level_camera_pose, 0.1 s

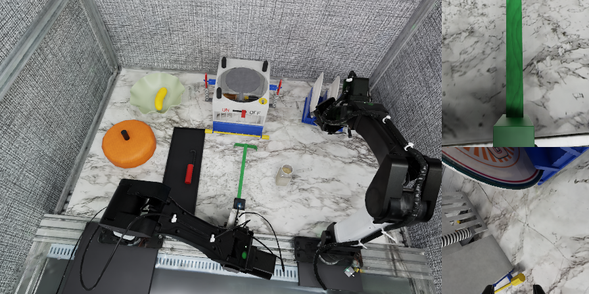R 335 708 549, -22 79 57, 48 60 -64, 28. L 54 812 198, 10 81 58, 99 -1 -16, 20. Camera 871, 1 86 51, 100 -1 0
R584677387478579557548560436028 L513703299510581558599499484020

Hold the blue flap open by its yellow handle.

R576683383475584548527554420028 L513703299510581558599499484000
